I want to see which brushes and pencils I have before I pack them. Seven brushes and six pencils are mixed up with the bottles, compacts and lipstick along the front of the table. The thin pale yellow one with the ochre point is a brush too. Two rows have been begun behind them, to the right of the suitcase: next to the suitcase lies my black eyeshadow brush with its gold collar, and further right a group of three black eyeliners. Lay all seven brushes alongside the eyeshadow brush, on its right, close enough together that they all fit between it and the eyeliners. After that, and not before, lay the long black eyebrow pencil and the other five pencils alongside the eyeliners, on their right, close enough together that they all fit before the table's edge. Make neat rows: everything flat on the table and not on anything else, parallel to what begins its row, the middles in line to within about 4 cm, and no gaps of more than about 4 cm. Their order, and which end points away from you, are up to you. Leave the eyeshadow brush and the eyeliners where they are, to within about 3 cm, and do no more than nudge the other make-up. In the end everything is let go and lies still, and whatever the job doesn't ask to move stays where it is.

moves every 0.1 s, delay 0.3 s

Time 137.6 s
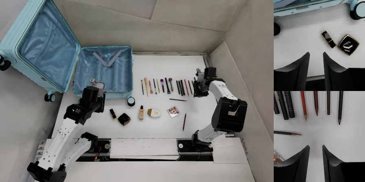C559 R599723370500592539600500499027 L448695342510575566599501483028

R481502468502512500500
R481503465500512500500
R481504462499513500500
R482505461498513500500
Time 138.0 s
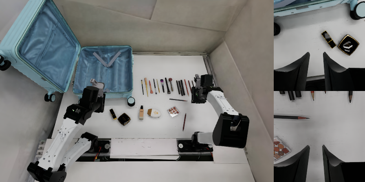C559 R592723359503591542600500492027 L448695342510575566599501483028

R483506460498513499500
R487508464497513499500
R489510468497513499500
R495512474497516499500
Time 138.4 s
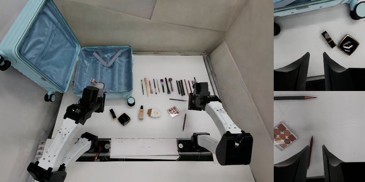C559 R585722347505590543599501486027 L448695342510575566599501483028

R497513478497517498500
R499513486498516498500
R500512492500514499500
R500511497500510499500
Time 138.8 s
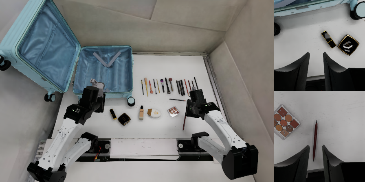C559 R581724337508591542598501479027 L448695342510575566599501483028

R500510499501506499500
R499509502502503498500
R499510504502502498500
R500509504501502498500
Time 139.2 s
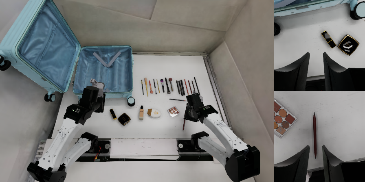C559 R580727334511591540596501471027 L448695342510575566599501483028

R501508505501502498500
R501508503500502498500
R501507503
R501504504501502498500
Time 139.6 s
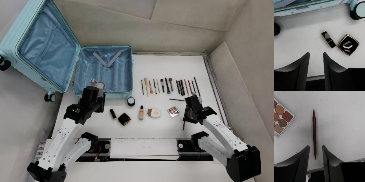C559 R580729333511591539596500472027 L448695342510575566599501483028

R501502506502502498500
R501502507502502498500
R501502506502502498500
R501502506502502498500
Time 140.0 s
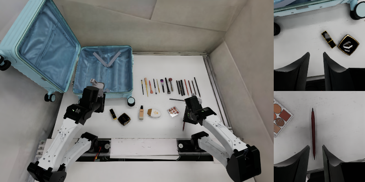C559 R580731332511592539596500472027 L448695342510575566599501483028

R501501506502502498500
R501501504
R501501502
hold
hold
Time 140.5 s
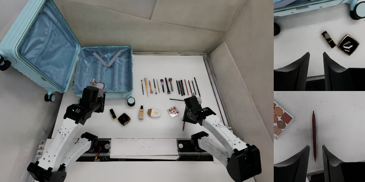C559 R580731333513591540596499472027 L448695342510575566599501483028

hold
hold
R497502504502500502500
R494504508504501502500
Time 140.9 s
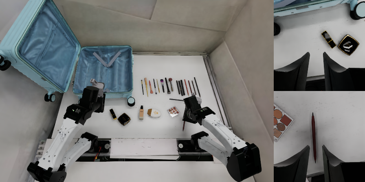C559 R580731334514590541595499470027 L448695342510575566599501483028

R494508508504501502500
R494510506503500502500
R497511503501500501500
R498510502
R498509502
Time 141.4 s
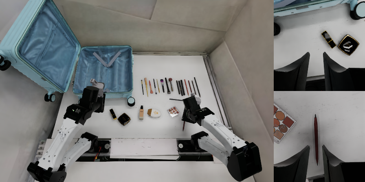C559 R579733335513589543595500470027 L448695342510575566599501483028

R498509503
R499508501500499500500
R500507499499499500500
R501506496498499500500
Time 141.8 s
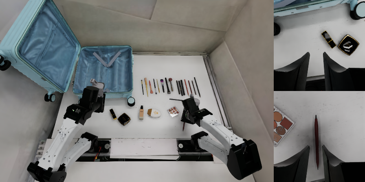C559 R579736335513590543595500470027 L448695342510575566599501483028

R502506495497499499500
R501505496
R500503497
R500502498
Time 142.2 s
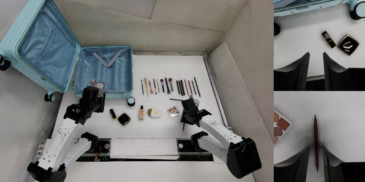C559 R579738334513590542595500470027 L448695342510575566599501483028

hold
hold
hold
R500501499500499500473
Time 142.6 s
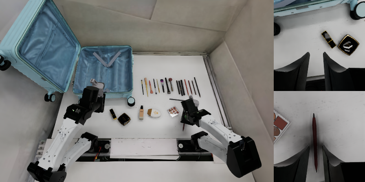C559 R579739334514591540596499470027 L448695342510575566599501483028

R500502499500499500473
R500502500500500500484
R500502499500500500495
R500502500500500500495
R500501500500500500495
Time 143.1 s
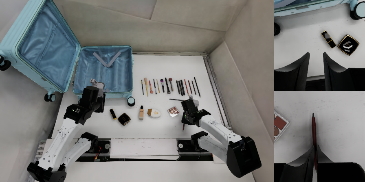C559 R579739333514591540596499470006 L448695342510575566599501483028

R500496500
R500490500
R501477501
R502466502
R511455517499499500495
R518450532500497500495
R525461537498495500495
R522474537497491501495
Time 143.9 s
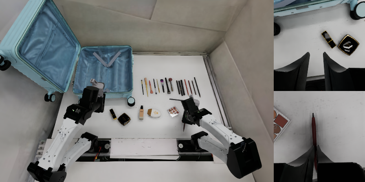C559 R580733335514590541596499470006 L448695342510575566599501483028

R518486535497487502495
R517488541500486503495
R516486548504485503495
R517485554506485503495
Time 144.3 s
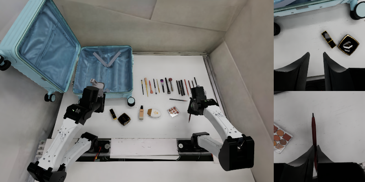C559 R588726344516591537595496468006 L448695342510575566599501483028

R518487555506485503495
R519488555506485503495
R520489555507485502495
R520489554507485502495
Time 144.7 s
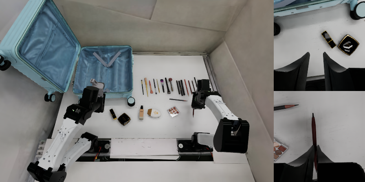C559 R596727356512593534597496478006 L448695342510575566599501483028

R520489554507486502495
R521488554506486502495
R522488554506487503495
R522489553506488503495
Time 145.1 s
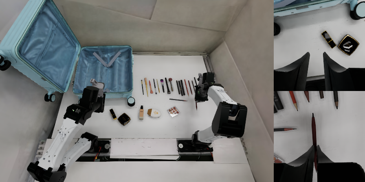C559 R602728369507593535599497487006 L448695342510575566599501483028

R523490550505489503495
R522491548505489502495
R521493545504491503495
R520495543503492503495
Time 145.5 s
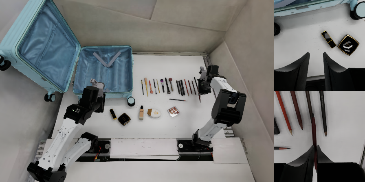C559 R610728383504593537600497496006 L448695342510575566599501483028

R517499537502493503495
R515501532503494503495
R510503525503496503495
R509503523505497502495
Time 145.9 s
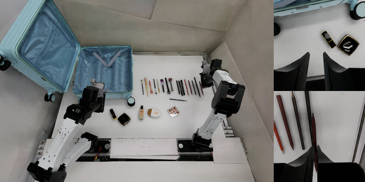C559 R617730395502592539600497501006 L448695342510575566599501483028

R506502519505498502495
R505501517506498502495
R504499515506498502495
R503499513506498502495
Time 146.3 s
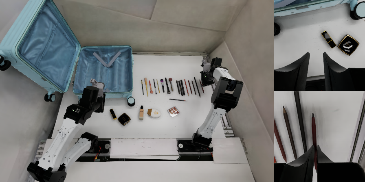C559 R620735401501593538600497503006 L448695342510575566599501483028

R502500511505498503495
R501503509504498503495
R500505505502498504495
R499506502501498504495
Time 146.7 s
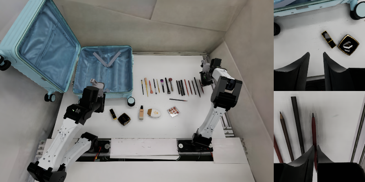C559 R621736403502592540600496503006 L448695342510575566599501483028

R498506499500498504495
R498504499500498504495
R498502500501498504495
R498501501501498504495
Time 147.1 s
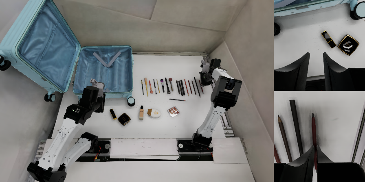C559 R621739403502592540600497503006 L448695342510575566599501483028

R498501501501499504495
R498501500501499504495
R498501500501499504495
R499501500501499503495
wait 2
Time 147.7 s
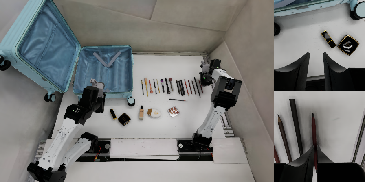C559 R621739403500592540600498504006 L448695342510575566599501483028

hold
hold
hold
hold
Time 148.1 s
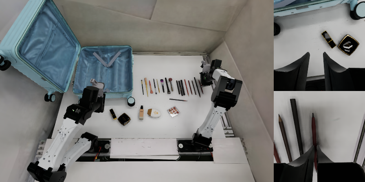C559 R621739403498591541600500504006 L448695342510575566599501483028

R500500500499500500524
R500500500499500500524
R500491500499500500521
R501480500
R499465498500496499500
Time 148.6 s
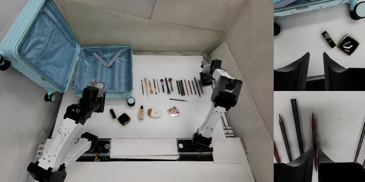C559 R620739403497591541600501505027 L448695342510575566599501483028

R496450497501493499500
R486446493503486498500
R474446489505481498500
R463455483505477499500
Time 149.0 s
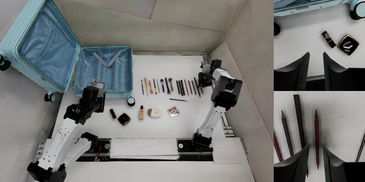C559 R619739401495592538600503506029 L448695342510575566599501483028

R455468478504474500500
R451482474502472501500
R452488473501472501500
R454487475502471501500
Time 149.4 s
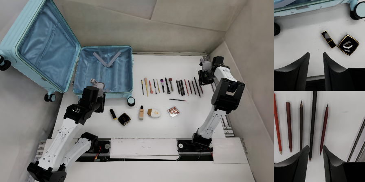C559 R613727398489591539597501524029 L448695342510575566599501483028

R454484476504470501500
R454483477504470501500
R454485475504470501500
R454486475503470501500
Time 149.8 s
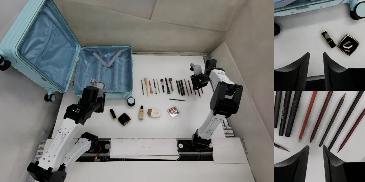C559 R599728389478592533587503550029 L448695342510575566599501483028

R455488474503469501500
R460490476502470502500
R465491478502470502500
R471493481502470502500
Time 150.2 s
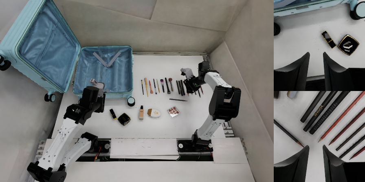C559 R586727382468591527569503572029 L448695342510575566599501483028

R474494481502470502500
R481493485501478502500
R484494485500478502500
R486496486500478502500
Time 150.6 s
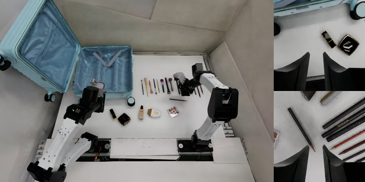C559 R578727378462591519549503587029 L448695342510575566599501483028

R487496488499482502500
R487497491500481502500
R488499494500480502500
R489499496500485502500
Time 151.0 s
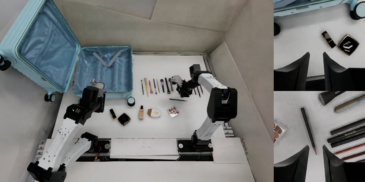C559 R574727375458590511528501596029 L448695342510575566599501483028

R490499498500491502500
R490497499501496502500
R491498498500498502500
R492498497
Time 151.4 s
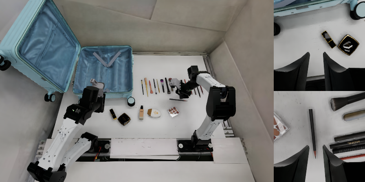C559 R573730374457590505515502599029 L448695342510575566599501483028

R493498496
R494498496
R494498496
R494498496
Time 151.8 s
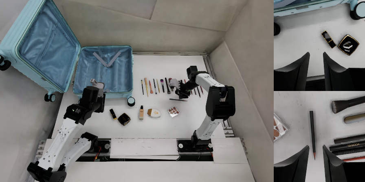C559 R572730374457590505514501599029 L448695342510575566599501483028

R496498496
R498499497
R499499498
R500499498
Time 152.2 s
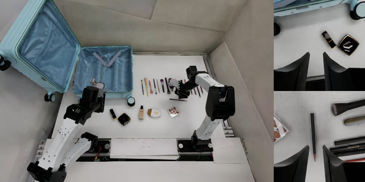C559 R571730374456589504513501599029 L448695342510575566599501483028

hold
hold
hold
hold
hold
